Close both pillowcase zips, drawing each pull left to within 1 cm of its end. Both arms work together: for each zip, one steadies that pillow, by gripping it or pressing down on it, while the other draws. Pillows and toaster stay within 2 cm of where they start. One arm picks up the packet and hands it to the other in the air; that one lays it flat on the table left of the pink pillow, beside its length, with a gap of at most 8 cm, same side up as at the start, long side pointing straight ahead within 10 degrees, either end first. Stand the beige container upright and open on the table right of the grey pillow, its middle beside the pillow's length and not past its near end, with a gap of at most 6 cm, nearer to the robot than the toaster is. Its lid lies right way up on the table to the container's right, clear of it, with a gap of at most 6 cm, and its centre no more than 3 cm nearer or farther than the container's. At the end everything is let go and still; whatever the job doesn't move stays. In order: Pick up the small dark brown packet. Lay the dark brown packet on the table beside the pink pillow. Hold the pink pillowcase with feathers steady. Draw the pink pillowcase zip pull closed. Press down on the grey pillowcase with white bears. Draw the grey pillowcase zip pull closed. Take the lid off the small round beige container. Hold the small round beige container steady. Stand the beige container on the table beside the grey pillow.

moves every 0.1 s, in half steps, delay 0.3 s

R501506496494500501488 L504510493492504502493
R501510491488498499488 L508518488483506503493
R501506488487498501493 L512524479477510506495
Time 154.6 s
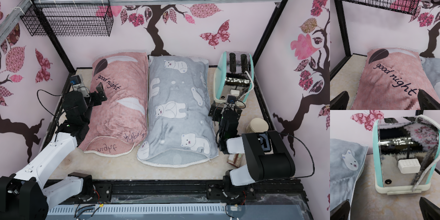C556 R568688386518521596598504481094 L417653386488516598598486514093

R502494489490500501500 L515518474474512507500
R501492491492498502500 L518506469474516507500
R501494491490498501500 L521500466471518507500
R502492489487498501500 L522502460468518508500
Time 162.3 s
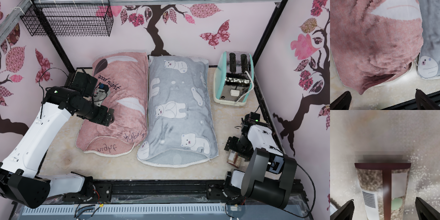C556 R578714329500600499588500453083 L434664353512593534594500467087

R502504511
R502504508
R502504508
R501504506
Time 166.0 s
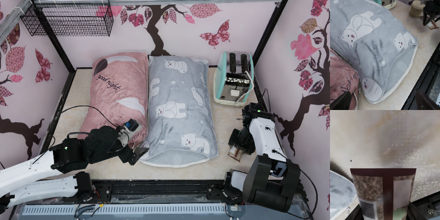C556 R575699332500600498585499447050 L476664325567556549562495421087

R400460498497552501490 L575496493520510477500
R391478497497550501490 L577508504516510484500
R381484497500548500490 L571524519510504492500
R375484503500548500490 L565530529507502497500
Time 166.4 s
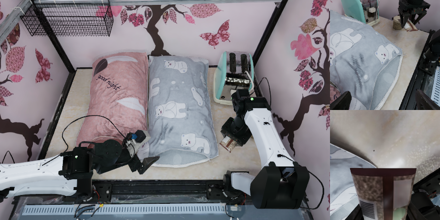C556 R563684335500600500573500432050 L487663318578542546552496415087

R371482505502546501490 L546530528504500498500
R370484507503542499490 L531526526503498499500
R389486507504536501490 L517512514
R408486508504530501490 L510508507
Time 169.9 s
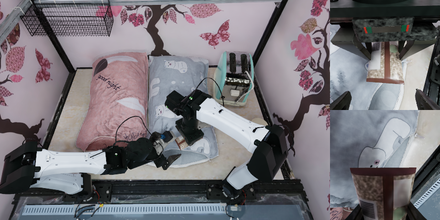C556 R520681334501600498550498413049 L507678327577544546551501414087

L519484508
L509482504
L508482503
L508482503
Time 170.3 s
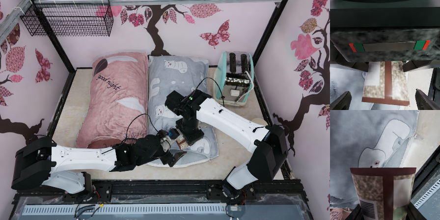C556 R520681334501600499550498413049 L512680330577544546551501414087

L508484503
L508484503
L508484503
L508484503
L508484503
L506486502
L504492501
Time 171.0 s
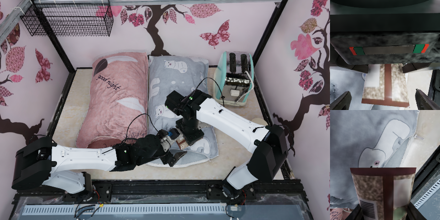C556 R520681334501600499550498413049 L512680330578543546551501414087

hold
hold
hold
L500500500500500500460
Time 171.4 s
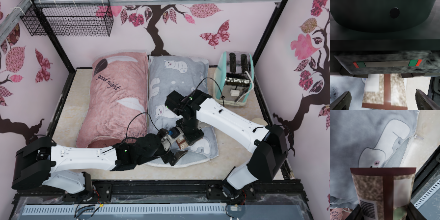C556 R520681334501600499550498413049 L513678330578542546551500414087

L500500500500500500460
L500500500500500500460
L500500500500500500460
L500500500500500500460
L500500500500500500460
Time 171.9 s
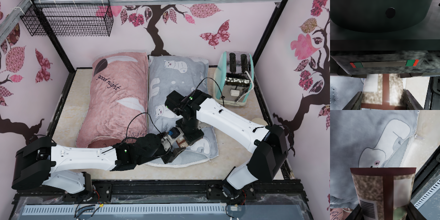C556 R520681334501600499549498413049 L513678330579542545550500413052

L500500500500500500460
hold
hold
hold
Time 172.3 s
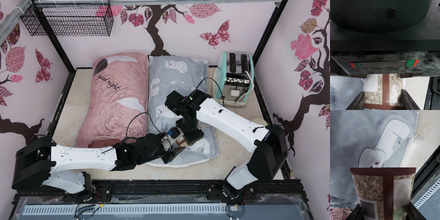C556 R520681334501600499549498413049 L513678330579542545550500413049

hold
L500500500500500500519
L500500500500500500519
L500500500500500500517
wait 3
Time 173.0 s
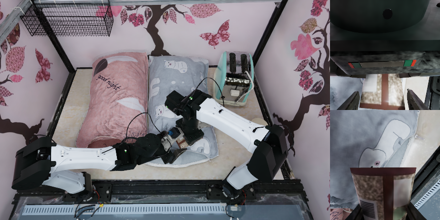C556 R520681334501600499549498413049 L513678330579542545550500413065

hold
L508496506503498495500
L515490510505498489500
L517502511507498490500
L512514511504500493500
L504516508
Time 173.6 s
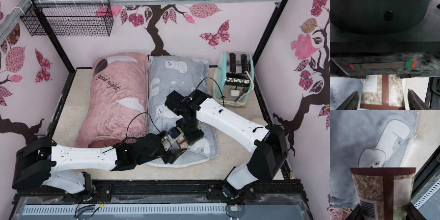C556 R520681334502600499549498413049 L514678330579541545550500413066

L498514503
L494514501
L494514501
L493514500
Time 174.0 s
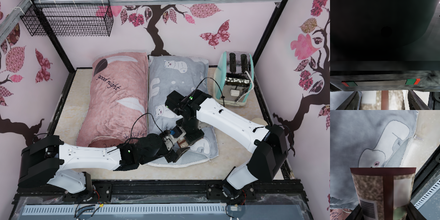C556 R520681334502600499549498413049 L516677332581537546550500413066

L493516500
L493514500
L494516498
L494516498
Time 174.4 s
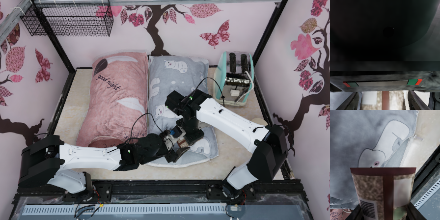C556 R520681334502600499549498413049 L516677332581536546550500413066

L494516498
L494516498
L494516498
L495514497
L498510496
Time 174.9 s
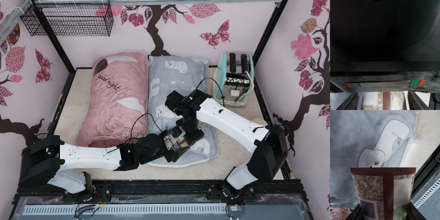C556 R520681334502600498549498413049 L516677332581536547550500413066

L499506497
L499504497
L499504497
L499504497
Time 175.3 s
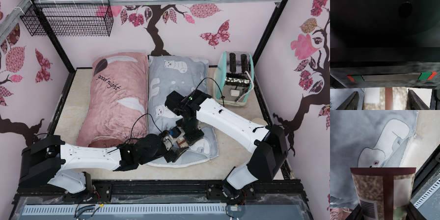C556 R520681334501600498550498413049 L515679332581537547550500413066

L499504497
L499504497
L499504497
L499504497
L499504497
L499504497
L499504497
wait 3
L499502497500500500460
L499502497500500500460
L499502502500498500460
L499502502500498500460
L499502502500498500460
L499502502499498502460
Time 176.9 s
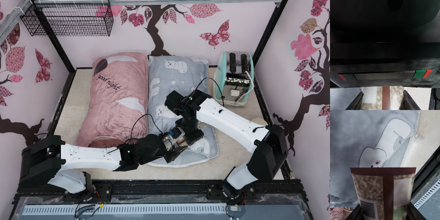C556 R520681334501600499550499413049 L516679332581537546550500413049

hold
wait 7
R501500498500500500529
R501500498500500500529
R503500499500500500526
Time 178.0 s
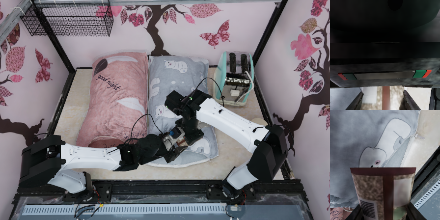C556 R520681334501600499550499413049 L516679332581537546550500413049

R500500500500500500507 L504488501
L504486501
L504486501
L504486501
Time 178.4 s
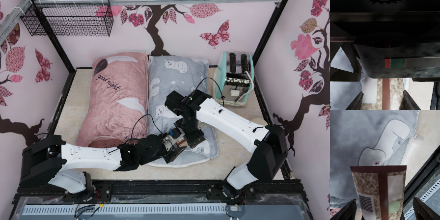C556 R520681334502600499550498413076 L515681332579539547551500414049

L506486499
L506486499503502495490
L490488493
L477490487504500498490
R511490498498494499500 L440494471502498501490
R521478497495490497500 L408494455501498503490
R531450511501476496500 L384482472499492502490
R539428528505464496500 L373476499498486503490
R525438546516452494500 L369476540495476504490
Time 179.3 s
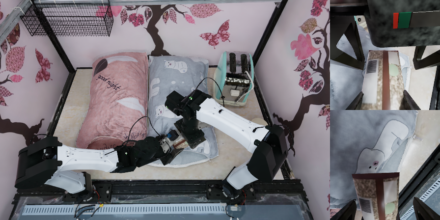C556 R521680334502600498551497414077 L509683330577542547551501414049

R513462557522444488500 L367484569494468506490
R501488556526440483500 L368492582493466507490
R493496558527438482500 L374496577492470509490
R486494560529436486500 L379490576492474509490
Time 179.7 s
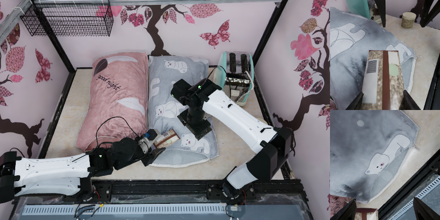C556 R524670339501600503562502422077 L490676331573541554560500420049

R481488564532436488500 L385478574494476506490
R479488568532436488500 L387466571499478502490
R476486568535436487500 L388456567503480499490
R473486569535436487500 L384460547507482497490
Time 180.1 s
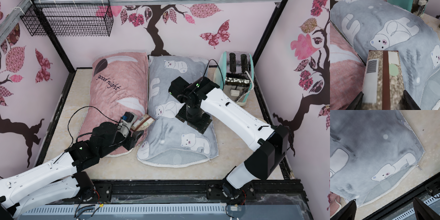C556 R524669345506599513582502443077 L466675348554547570579499439049

R471486568534436489500 L381466533508486498490
R476490561531442490500 L383474516511488498490
R481494553528450490500 L385478507514490497490
R488496543523462491500 L387480503516492498490
